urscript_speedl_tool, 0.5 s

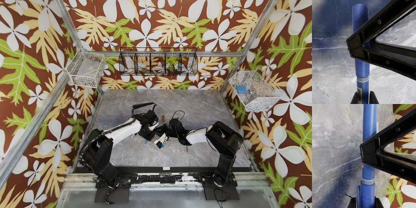R 1 808 408, -83 47 31, -40 -88 26, 16. L -40 800 361, 19 98 9, 81 -10 -58, 10. Camera 884, 0 78 63, 100 0 0

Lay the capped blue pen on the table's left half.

speedl(in_tool([-0.009, 0.002, 0.000, 0.00, -0.05, 0.00]), a=5) # right
rq_move(255) # right
speedl(in_tool([-0.020, -0.001, 0.002, 0.02, -0.08, -0.01]), a=5) # left
rq_move(255) # left
